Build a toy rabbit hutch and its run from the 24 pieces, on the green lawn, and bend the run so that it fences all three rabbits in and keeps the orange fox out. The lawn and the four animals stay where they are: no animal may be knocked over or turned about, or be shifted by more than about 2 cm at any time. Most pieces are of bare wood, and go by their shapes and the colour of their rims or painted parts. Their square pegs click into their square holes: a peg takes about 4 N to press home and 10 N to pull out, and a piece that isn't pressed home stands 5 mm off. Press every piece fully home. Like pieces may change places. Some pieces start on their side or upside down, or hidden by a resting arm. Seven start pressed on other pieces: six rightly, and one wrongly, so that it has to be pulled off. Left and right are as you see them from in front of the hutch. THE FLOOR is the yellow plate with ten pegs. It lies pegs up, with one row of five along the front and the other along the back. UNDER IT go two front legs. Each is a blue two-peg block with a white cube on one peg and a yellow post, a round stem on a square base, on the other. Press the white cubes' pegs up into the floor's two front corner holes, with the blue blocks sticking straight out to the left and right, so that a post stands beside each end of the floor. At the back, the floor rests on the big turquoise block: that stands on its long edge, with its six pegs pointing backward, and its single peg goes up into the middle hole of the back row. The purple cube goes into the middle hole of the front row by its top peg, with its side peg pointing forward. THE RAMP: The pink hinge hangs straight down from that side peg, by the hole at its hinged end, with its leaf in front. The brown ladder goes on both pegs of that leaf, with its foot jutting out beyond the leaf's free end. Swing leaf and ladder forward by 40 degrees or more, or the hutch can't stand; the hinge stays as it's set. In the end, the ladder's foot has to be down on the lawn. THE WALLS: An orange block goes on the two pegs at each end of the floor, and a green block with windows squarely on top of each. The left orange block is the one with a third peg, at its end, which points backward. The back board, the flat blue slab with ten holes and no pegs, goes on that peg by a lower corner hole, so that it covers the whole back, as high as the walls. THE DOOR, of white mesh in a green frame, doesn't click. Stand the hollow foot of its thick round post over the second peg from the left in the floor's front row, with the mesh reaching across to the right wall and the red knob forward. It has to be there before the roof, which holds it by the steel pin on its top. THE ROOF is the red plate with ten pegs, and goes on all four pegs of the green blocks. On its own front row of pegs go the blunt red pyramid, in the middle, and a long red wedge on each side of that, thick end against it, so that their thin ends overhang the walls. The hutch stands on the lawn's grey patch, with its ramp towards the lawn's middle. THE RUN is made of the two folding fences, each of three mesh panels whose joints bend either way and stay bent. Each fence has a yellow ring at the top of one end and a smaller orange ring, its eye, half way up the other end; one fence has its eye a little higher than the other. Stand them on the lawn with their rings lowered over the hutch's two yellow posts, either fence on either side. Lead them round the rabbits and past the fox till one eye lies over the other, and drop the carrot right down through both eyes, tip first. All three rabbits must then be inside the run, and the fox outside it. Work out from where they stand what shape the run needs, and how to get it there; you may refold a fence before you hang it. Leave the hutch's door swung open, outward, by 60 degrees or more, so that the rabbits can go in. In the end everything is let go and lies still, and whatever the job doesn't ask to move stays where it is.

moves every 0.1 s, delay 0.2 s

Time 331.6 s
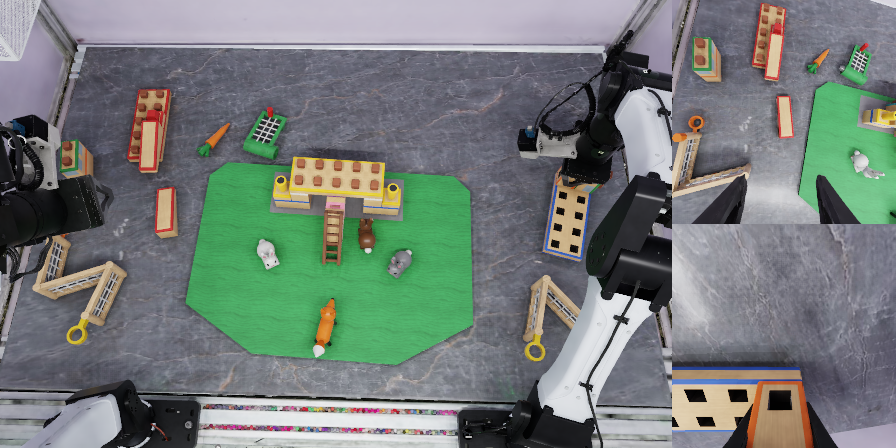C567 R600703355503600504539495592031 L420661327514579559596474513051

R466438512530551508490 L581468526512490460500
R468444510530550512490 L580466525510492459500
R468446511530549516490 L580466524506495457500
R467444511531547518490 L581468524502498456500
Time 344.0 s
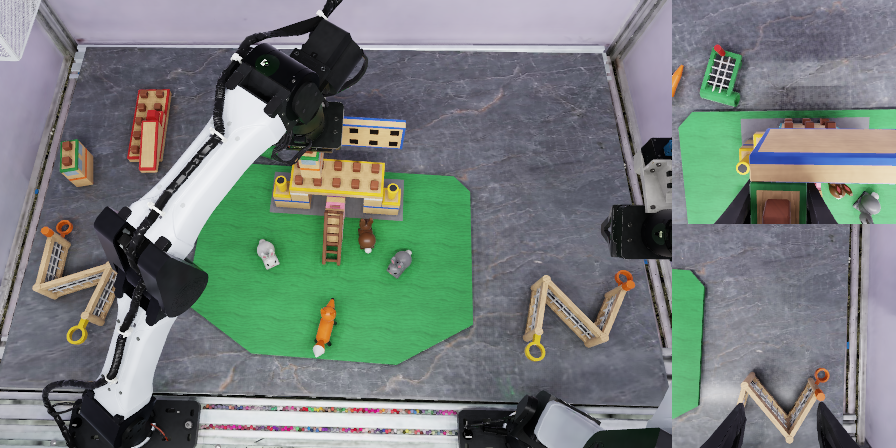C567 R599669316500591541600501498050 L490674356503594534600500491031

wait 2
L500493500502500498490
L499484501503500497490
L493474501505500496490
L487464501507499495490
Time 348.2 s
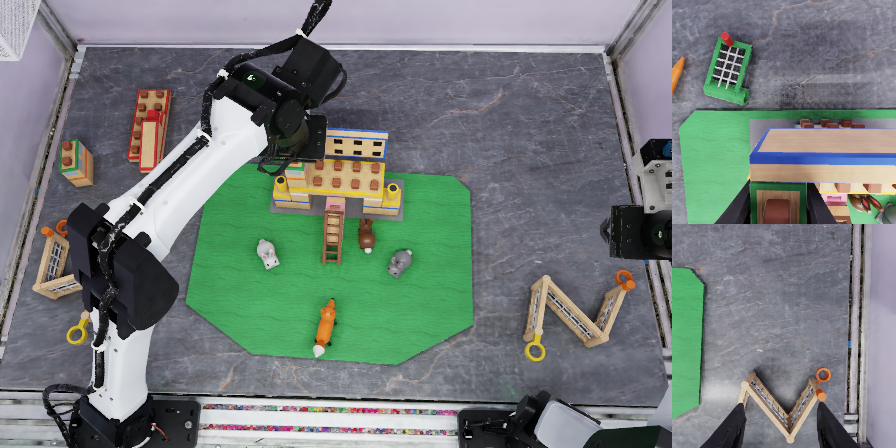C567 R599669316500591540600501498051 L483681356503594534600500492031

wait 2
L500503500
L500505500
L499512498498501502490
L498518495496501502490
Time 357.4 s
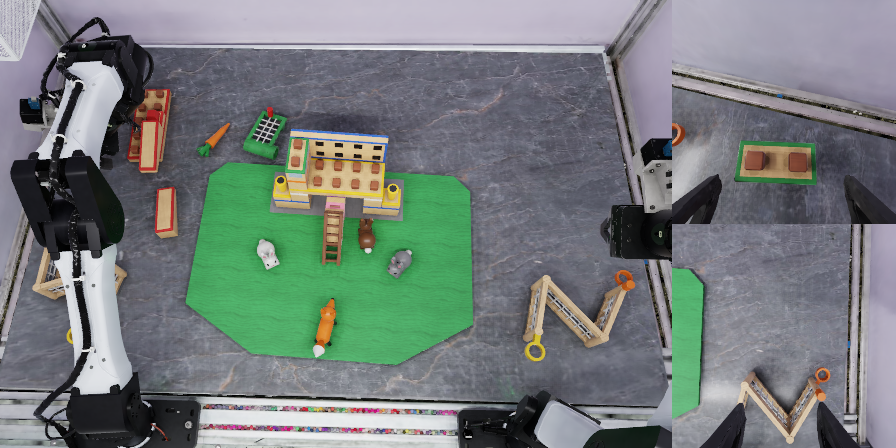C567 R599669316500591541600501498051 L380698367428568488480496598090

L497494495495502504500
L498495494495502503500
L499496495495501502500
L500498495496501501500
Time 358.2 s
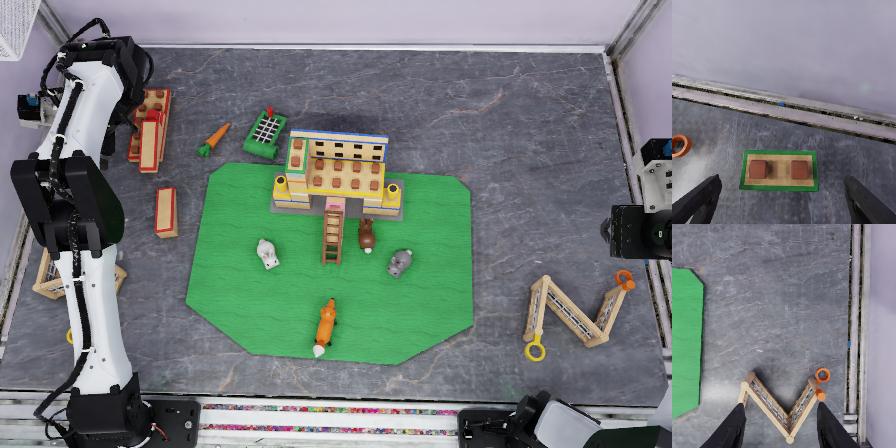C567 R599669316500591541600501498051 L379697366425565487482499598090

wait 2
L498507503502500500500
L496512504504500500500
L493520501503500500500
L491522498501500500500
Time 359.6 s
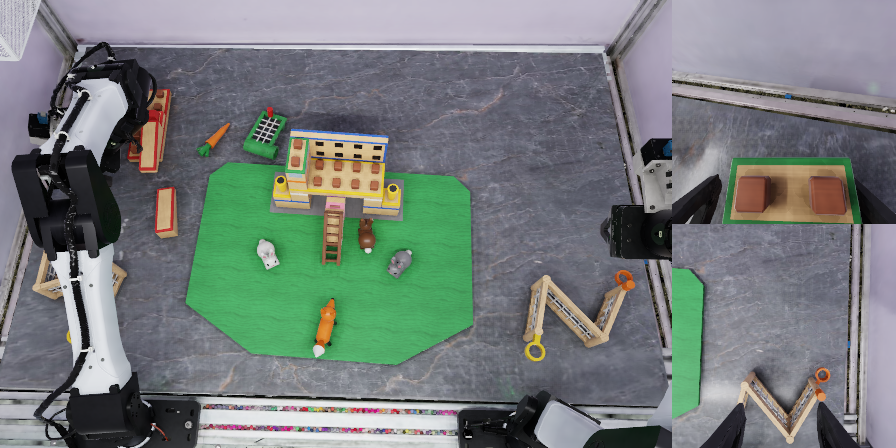C567 R599669316500591541600501498051 L377708364425564484483505598090

L497489504505499501500
L497490503505499501500
L498493502503500501500
L499497502
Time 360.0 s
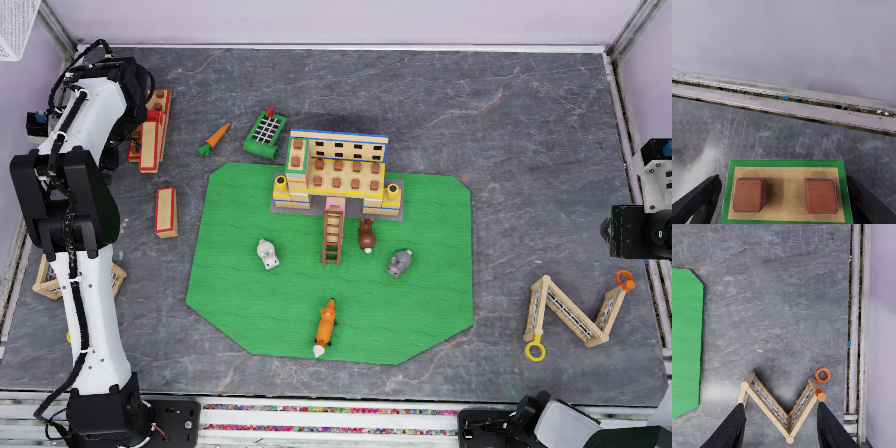C567 R599669316500591541600501498051 L377707365425564485483502598090

hold
L501504498
L501504498
L501504498
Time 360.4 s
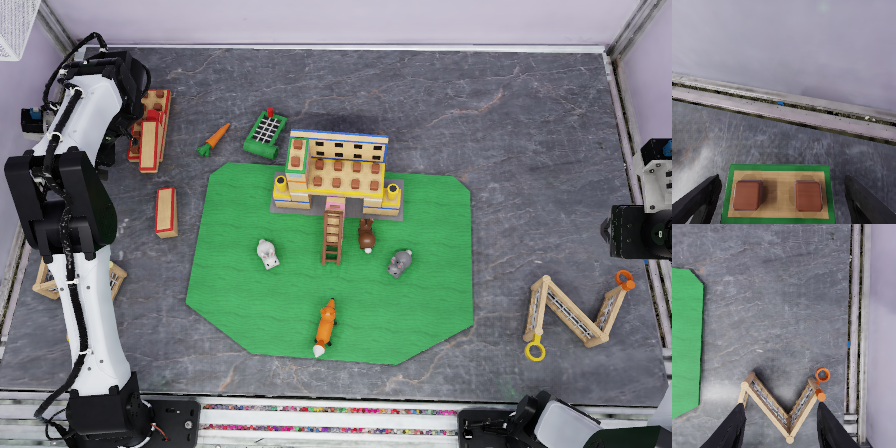C567 R599669316500591541600501498051 L376704366424564488482498598090

L501504498
L501504498
L501503499
L500502500
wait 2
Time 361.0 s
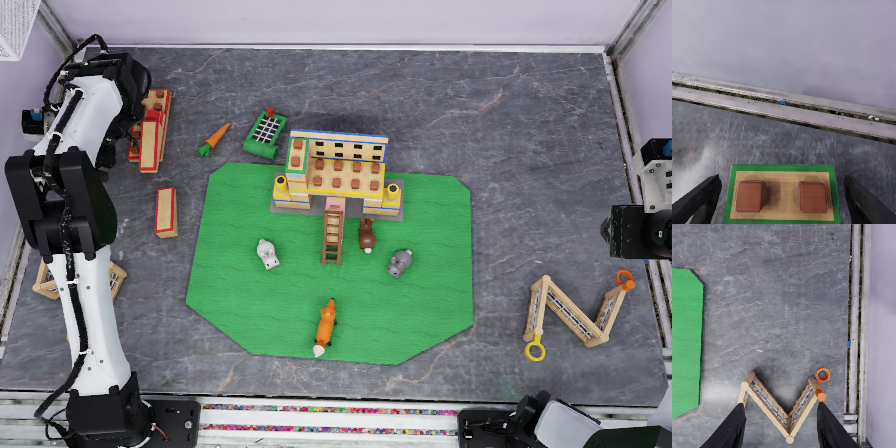C567 R599669316500591541600501498051 L376705365424564487482499598090

L500502500500500499460
L500502500500500499460
L500502500500500499460
L501502500500500499460
L501502500500500499460
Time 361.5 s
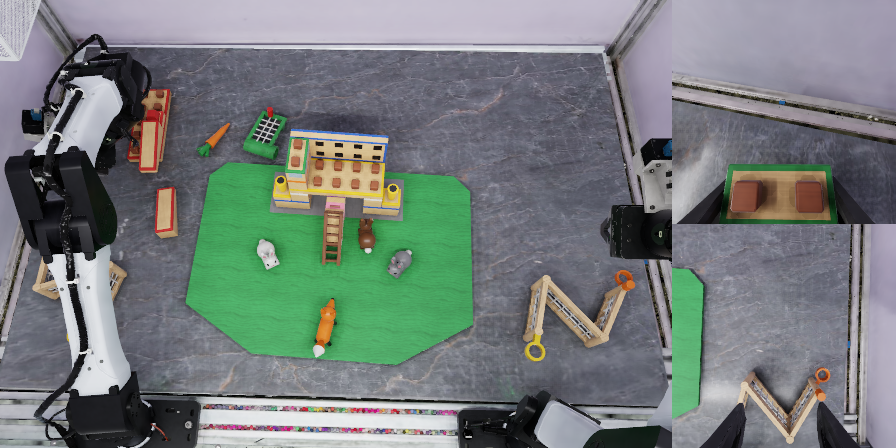C567 R599669316500591541600501498051 L376705365424564487482499598063

L500501500500500499460
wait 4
L501489497498500499490
L502477494496500499490
L510469499495504496490
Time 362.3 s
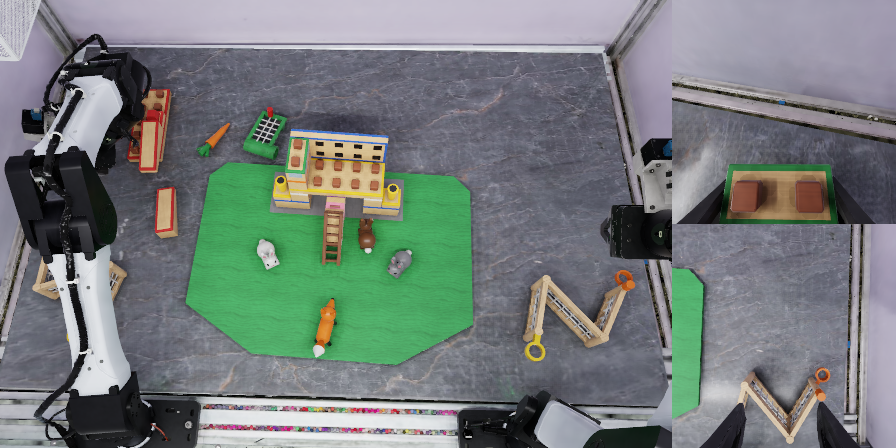C567 R599669316500591541600501498051 L376705365424564487483499598063

L517464505495508494490
L529466513495514491490
L538468520495518489490
L551469525498524487490
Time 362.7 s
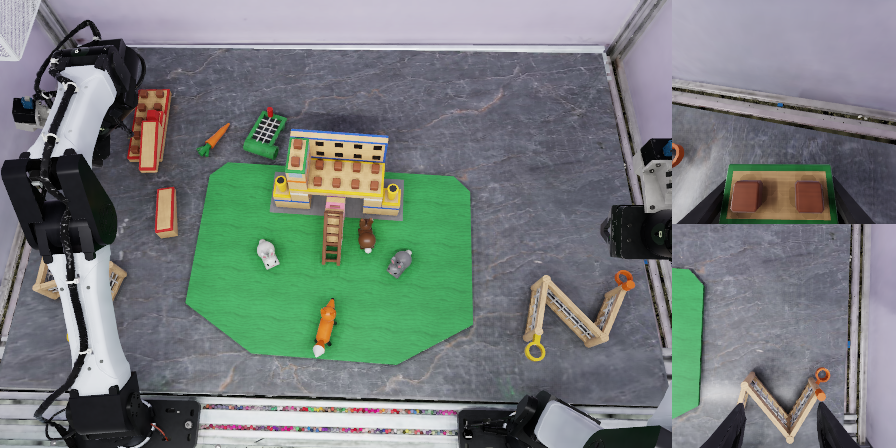C567 R599669316500591541600501498051 L378697367427568489487501599063

L557472527500528486490
L565478524498532486490
L569469529502535485490
L576461533505539486490
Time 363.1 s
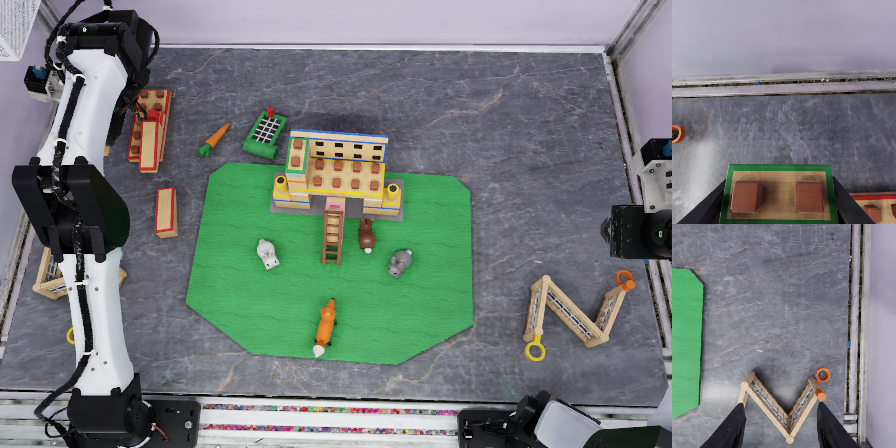C567 R599669316500591541600501498051 L391690374435576503508503600063

L582457535508541486490
L587455537512543487490
L589454538516544488490
L590456531515544490490
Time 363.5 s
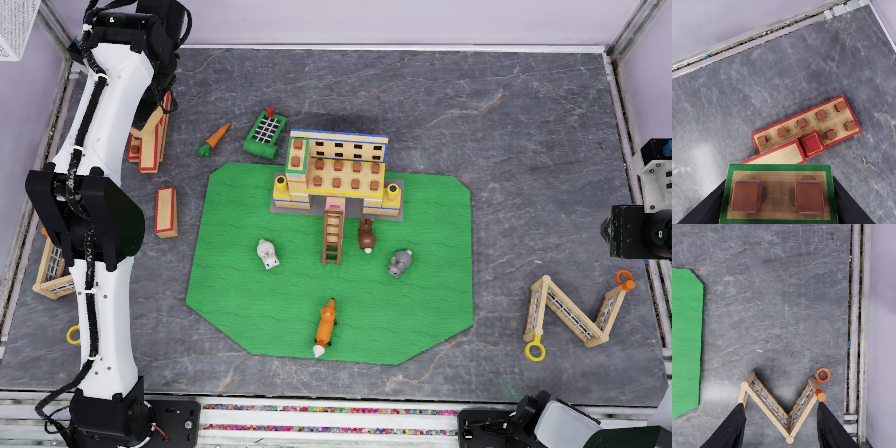C567 R599669316500591541600501498051 L417683382454585526548499588063

L590460524514545492490
L592464519512545494490
L594467515511546495490
L595466512513546495490
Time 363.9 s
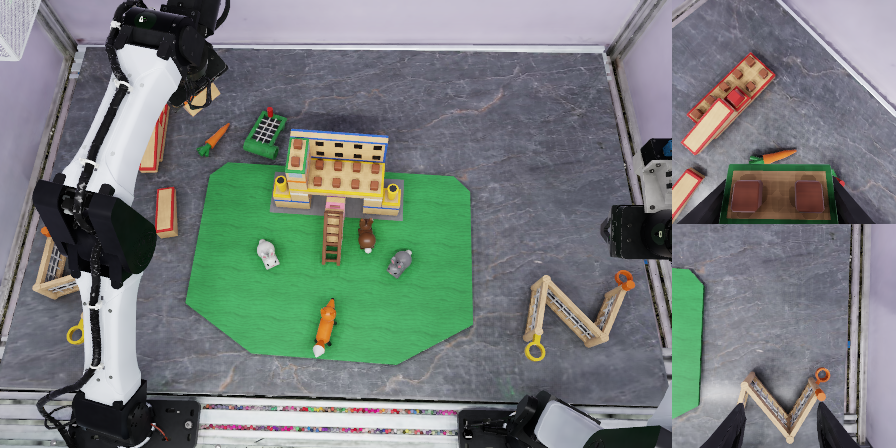C567 R599669316500591541600501498051 L443675386478585547580488559063

L596463510514546495490
L597462506517546495490
L598460503518546495490
L598465497519546495490
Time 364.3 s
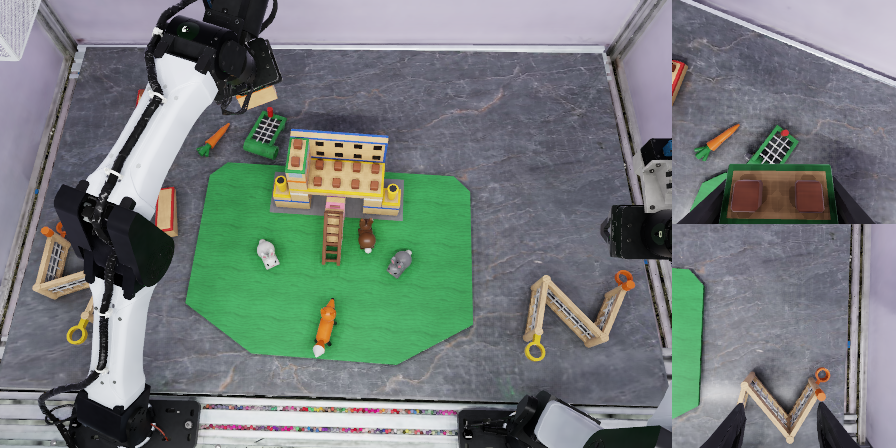C567 R599669316500591541600501498051 L470672386504584555597484518063

L598467492519546495490
L597471487519545495490
L596475481519545496490
L595482476519545496490
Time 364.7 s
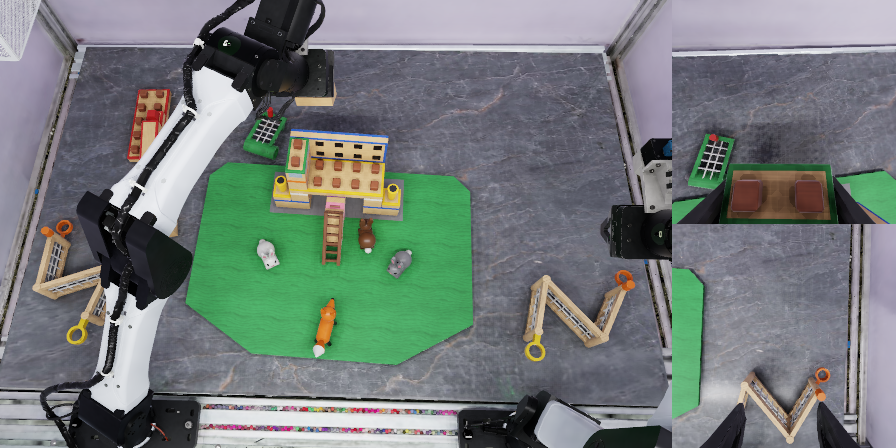C567 R599669316500591541600501498051 L496668380530578555595482473063

L595488472518545496490
L590500468517543497490
L586510464515542497490
L578516463513538497490
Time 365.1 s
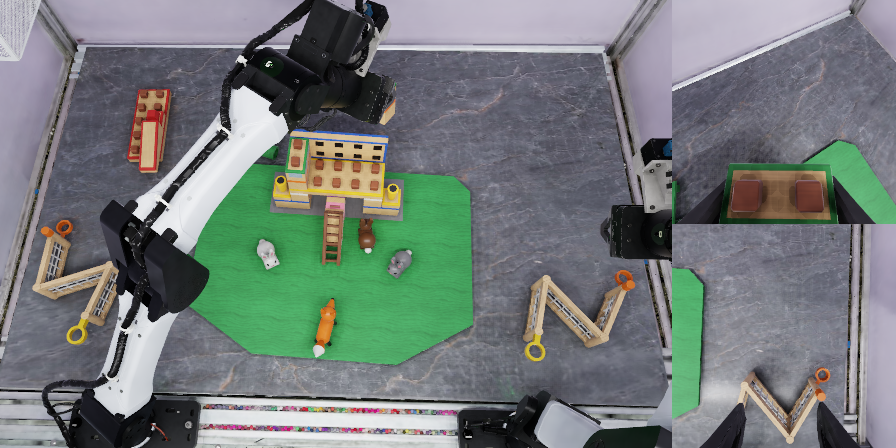C567 R599669316500591541600501498051 L520666369552572546575487435063

L573518464511536497490
L564523468509531497490
L557526471508527497490
L552520479511522491490
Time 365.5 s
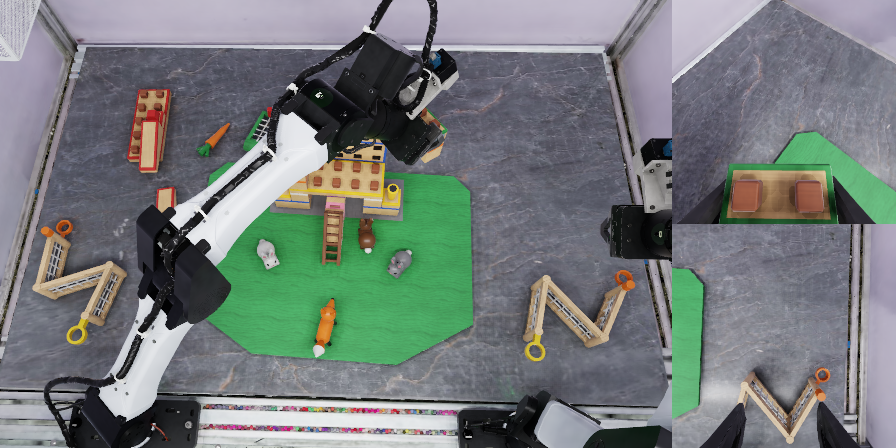C567 R599669316500591541600501498051 L538675356563571530548494413063

L550512485515519486490
L541517488513516486490
L534513490512513487490
L529505494510510487490
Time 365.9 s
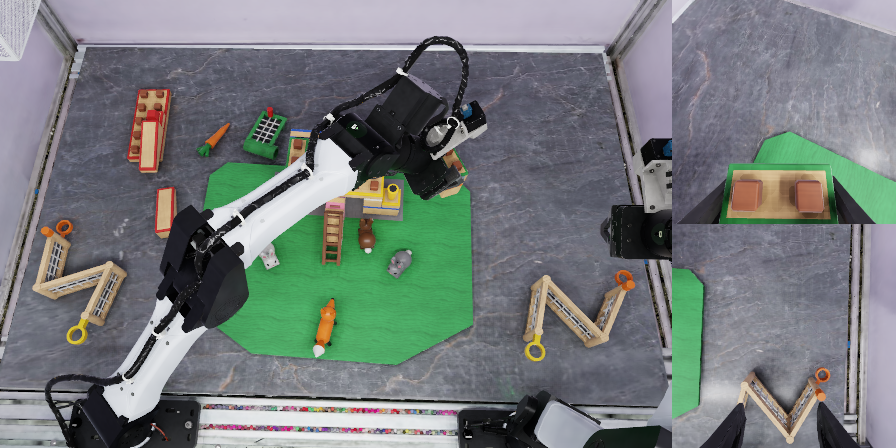C567 R599669316500591541600501498051 L546689350566572521534496406063

L525505495508508488490
L522505496506507490490
L519509495505506492490
L519507495504505492490
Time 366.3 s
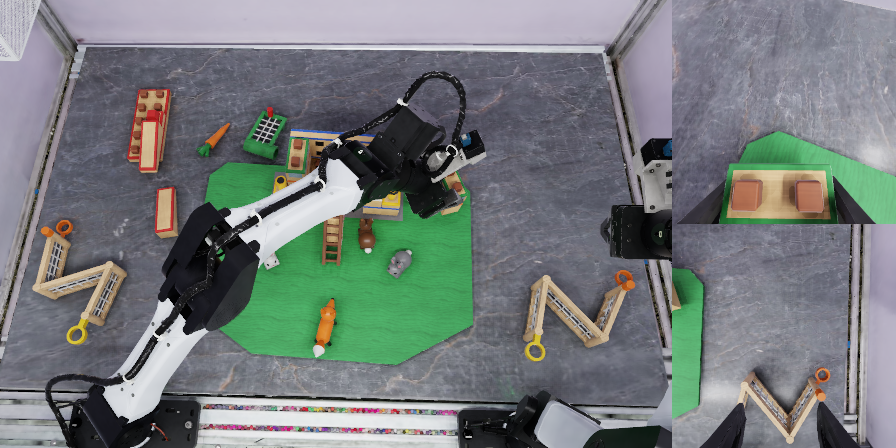C567 R599669316500591541600501498051 L548701347569569519528499404063

L518509495503505493490
L518505495503505493490
L518500496503505493490
L517499495502505494490
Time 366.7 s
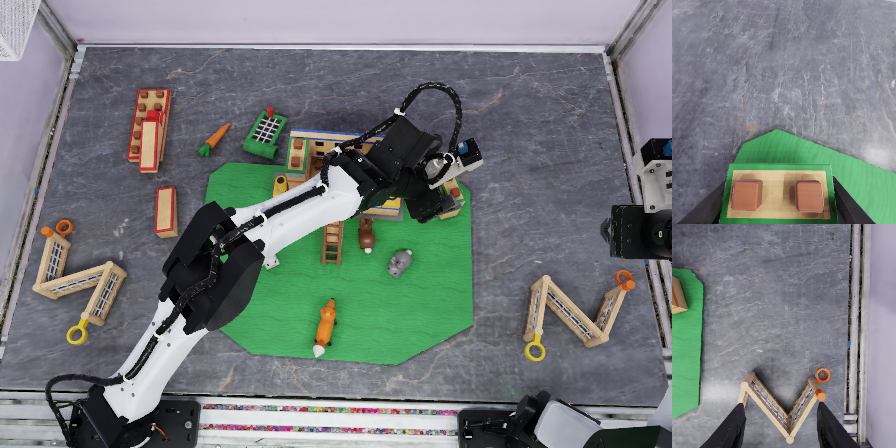C567 R599669316500591541600501498051 L549704347570568520527500404063

L516499494502504494490
L516498494502504494490
L516499494502504494490
L515498495501504495490
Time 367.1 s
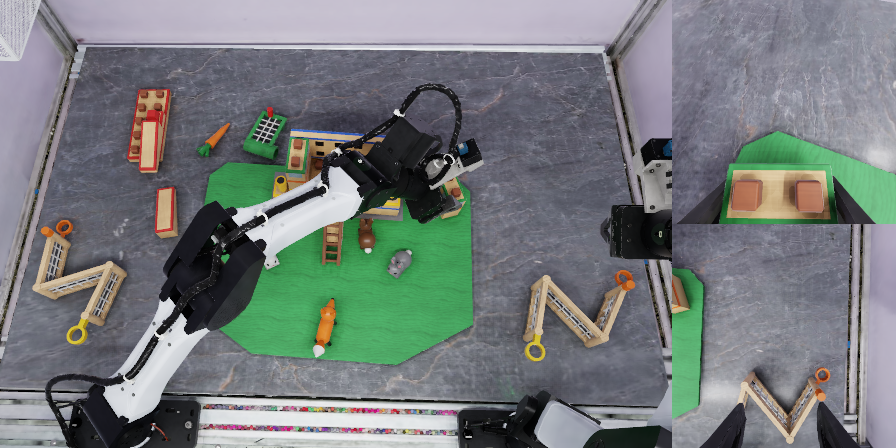C567 R599669316500591541600501498051 L549704347571567520527500404063

L510498497501503496490
L505498499
L502498500
hold
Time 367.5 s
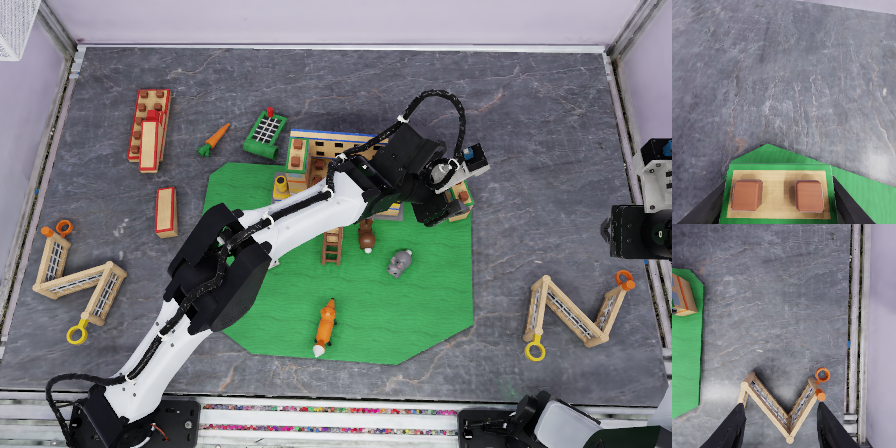C567 R599669316500591541600501498051 L553704346575564518523500403063

hold
hold
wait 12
L500499501500500500522
L500499501500500500522
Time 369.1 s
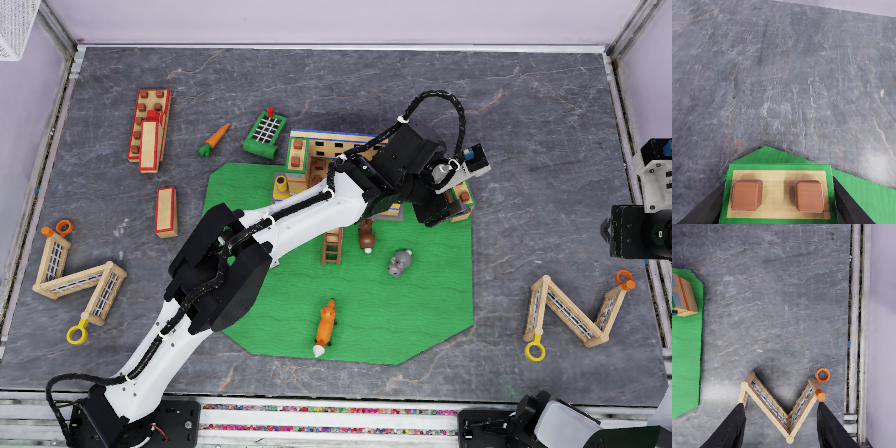C567 R599669316500591541600501498051 L553704346575564518523500403063

L500499501500500500520
hold
hold
hold
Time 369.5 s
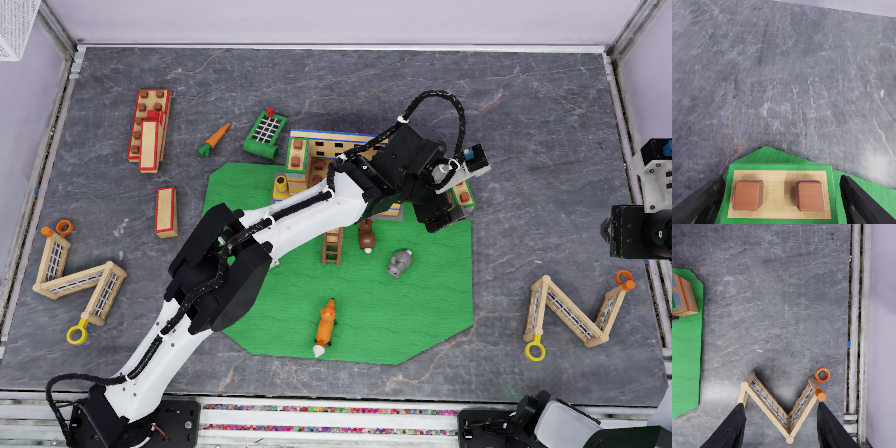C567 R599669316500591541600501498051 L553704346575564518523500403084

L494490498
L488482496499500501500
L484473494498499502500
L480463491
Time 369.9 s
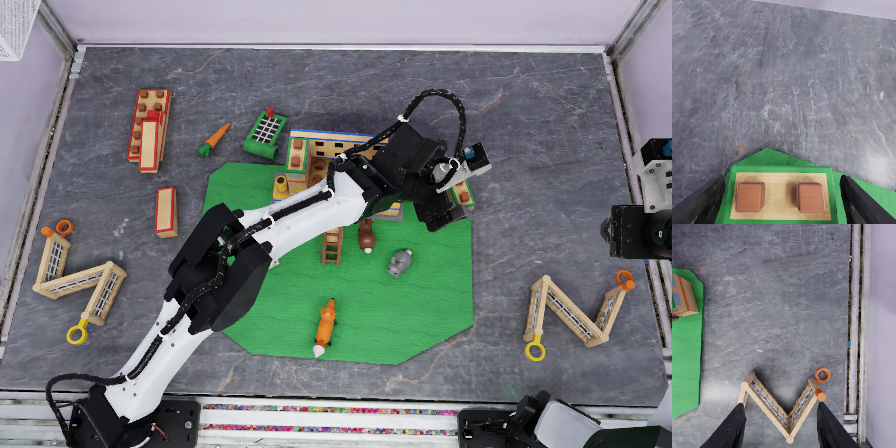C567 R599669316500591541600501498051 L553703346575563518523500403084

R487505509 L472457491498484506500
R474511519 L463458493497469510500
R455519532500497500500 L444462486495463512500
R446527539500496500500 L432465476493464512500
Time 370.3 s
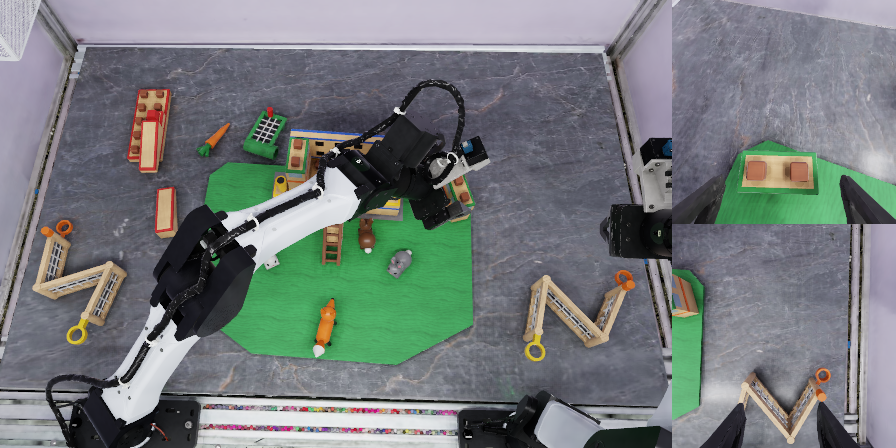C567 R597669317500591541600501499051 L549695344572565522529500404084

R440533540498495500505 L417473472491467512500
R438534539498495500505 L410475476491469511500
R439533536497494499505 L406480478491471511500
R442532532497494498500 L404485478491473511500
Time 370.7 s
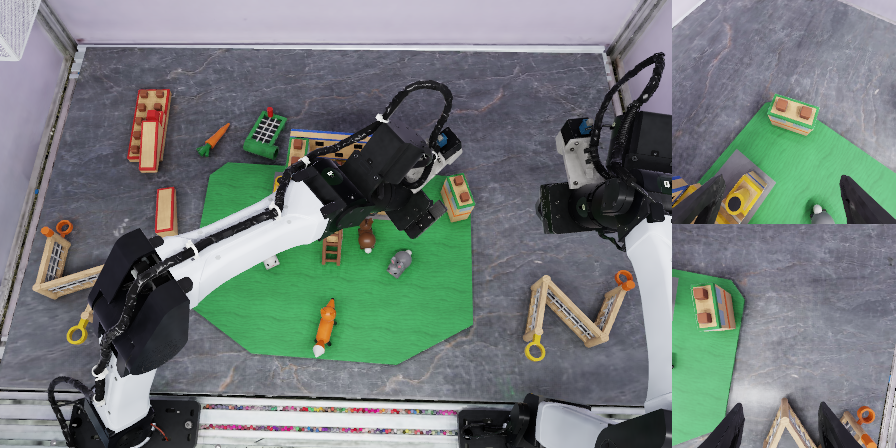C567 R574678331493592538599502513055 L529681336555574539559500419084

R452526530499496498500 L400489481491474511500
R460516532502497498500 L399491480491475511500
R475511527504500499500 L399492479491476510500
R486512521504501499500 L400492477491477509500
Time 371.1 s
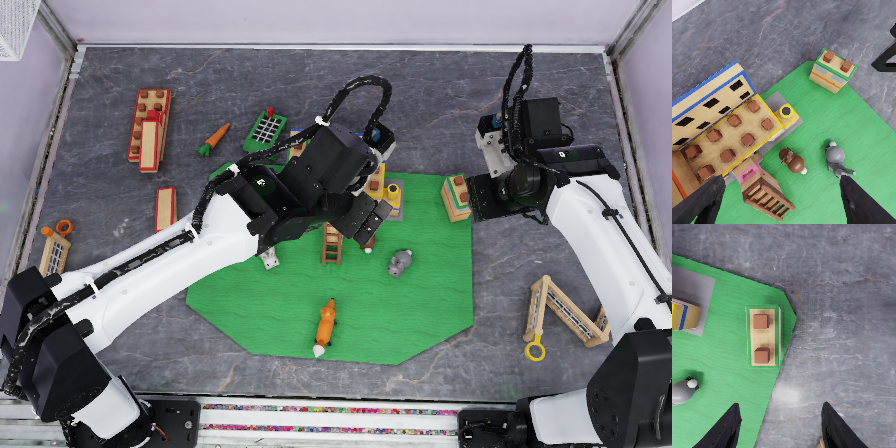C567 R556690339490595530597502524057 L502673332539580545576499435084

R495510512503502499500 L401494477490478508500
R499506508502502499500 L403496476490479507500
R500505504 L406498475490481507500
R500505501 L409500472489484506500
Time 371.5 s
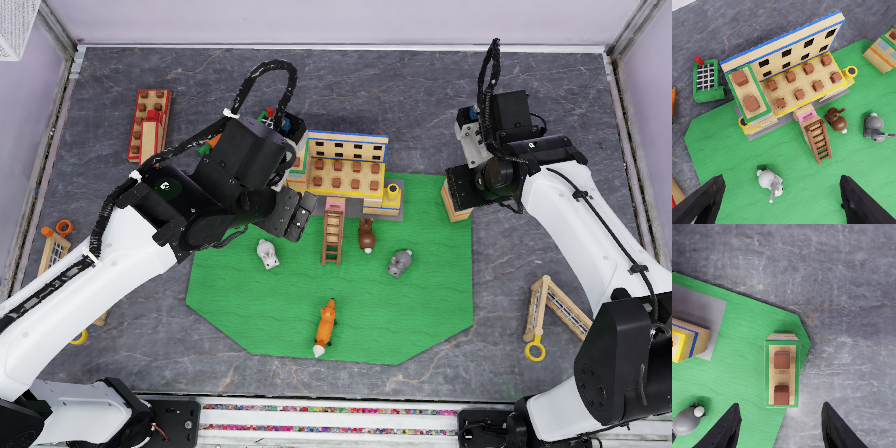C567 R552692344490594533597502524057 L474666330526583549589499454084

R500505501 L413501472489487505500
R500505500 L417503472490491504500
R500505500 L420505473490494503500
R501504499 L423506474491496502500
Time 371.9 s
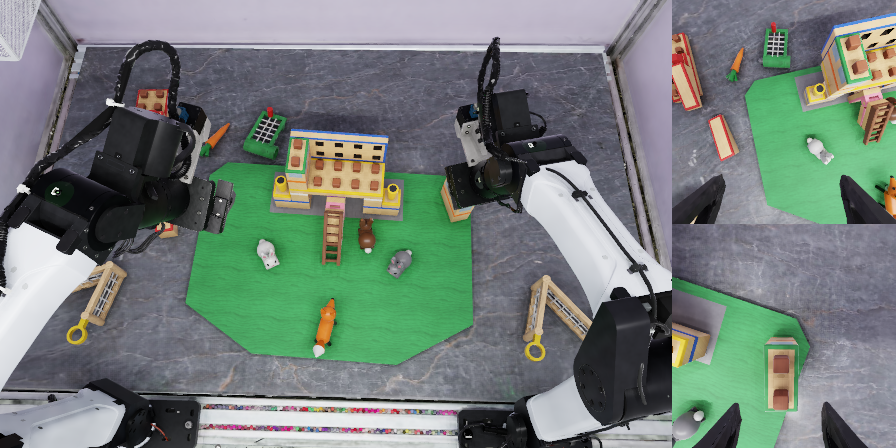C567 R552692344491594534597501523057 L445662328513586550597500474084

R501503499 L422508475491495502500
R501503498 L423510475492495502500
R500502498 L429513476492495501500
L436516478493495500500
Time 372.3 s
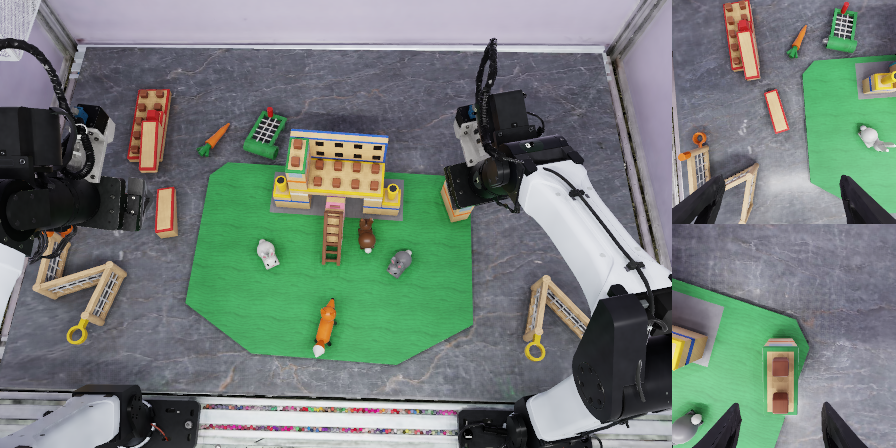C567 R552692344492594534597500523057 L415662325504588547599501490084

L452521484493497498500
L464524488495499497500
L484518492497502497500
L496513494498503498500
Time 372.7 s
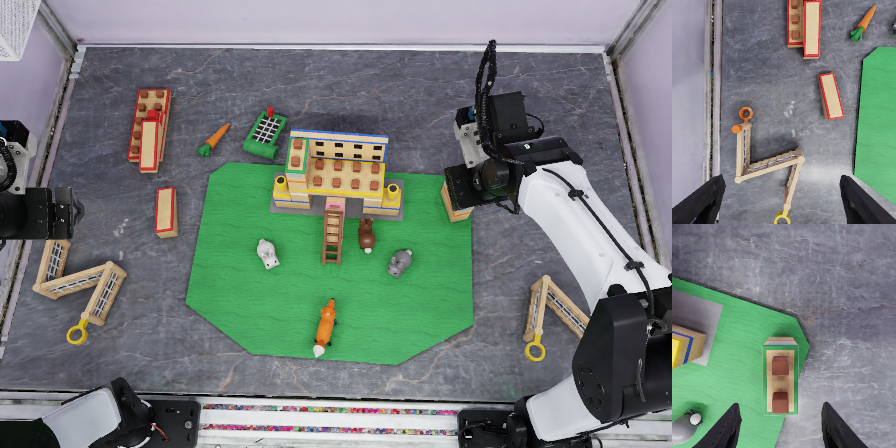C567 R552693344492594533597500523057 L395667322499591542600501500084

L504508495498503498500
L504508494498502498500
L504508494498502497500
L504508494498501497500
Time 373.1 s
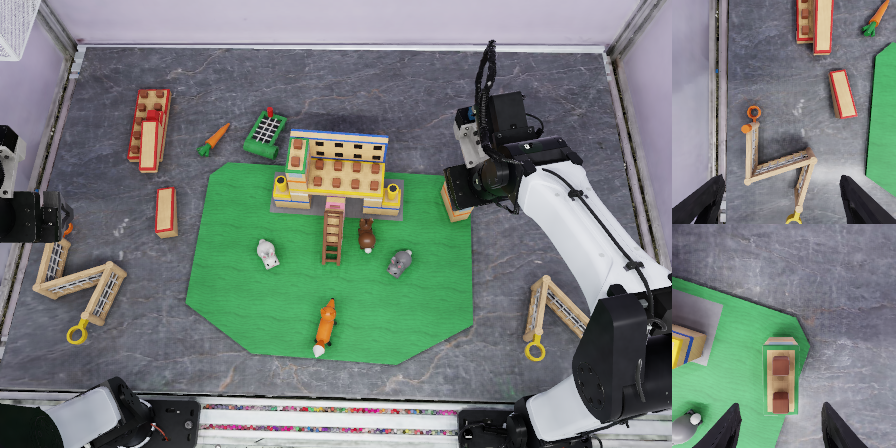C567 R552693344492594533597500523057 L392668322499590543600502499084

L503507494498501498500
L502505495
L501502496
L501500497
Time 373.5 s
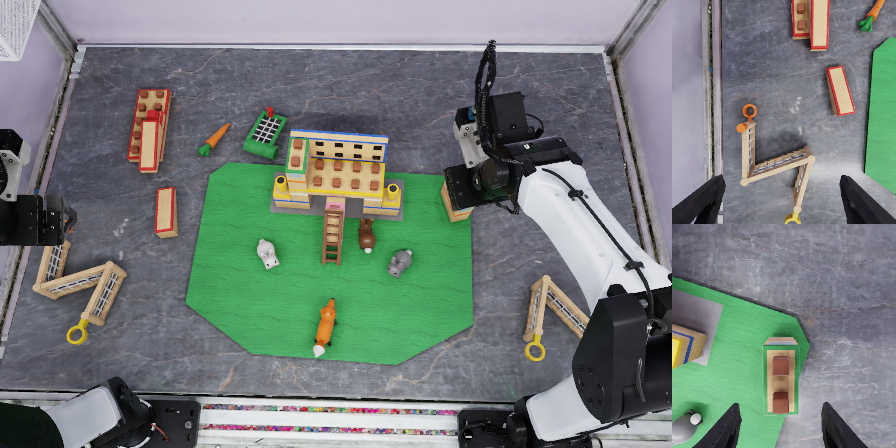C567 R552693344492594533597500523057 L393670321501591541600500497084

L501499498
L502499498
L501499498
L501499498
